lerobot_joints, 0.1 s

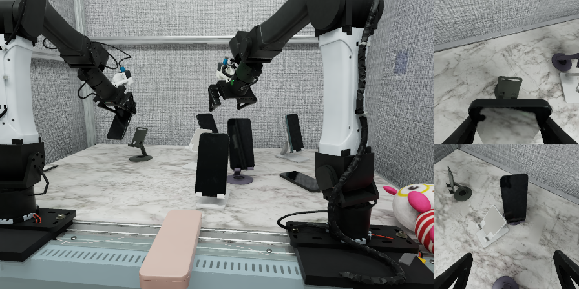R joints 28 96 77 -23 -4 -4, 416 -66 206, 62 41 -67, 56 -83 1, 97. L joints 4 97 76 -27 19 17, 460 286 186, 65 -27 -71, -36 -93 3, 73. Camera -438 -124 276, 97 10 -22, 10 -100 0
{"right_j1.pos": 28.3, "right_j2.pos": 96.1, "right_j3.pos": 77.0, "right_j4.pos": -22.7, "right_j5.pos": -4.4, "right_j6.pos": -3.8, "right_grip.pos": 99, "left_j1.pos": 4.4, "left_j2.pos": 96.9, "left_j3.pos": 75.8, "left_j4.pos": -27.2, "left_j5.pos": 18.7, "left_j6.pos": 17.1, "left_grip.pos": 74}

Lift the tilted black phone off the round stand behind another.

{"right_j1.pos": 26.6, "right_j2.pos": 106.5, "right_j3.pos": 87.3, "right_j4.pos": -21.0, "right_j5.pos": -10.2, "right_j6.pos": -7.3, "right_grip.pos": 100, "left_j1.pos": 4.2, "left_j2.pos": 95.0, "left_j3.pos": 74.9, "left_j4.pos": -25.2, "left_j5.pos": 21.2, "left_j6.pos": 18.7, "left_grip.pos": 63}
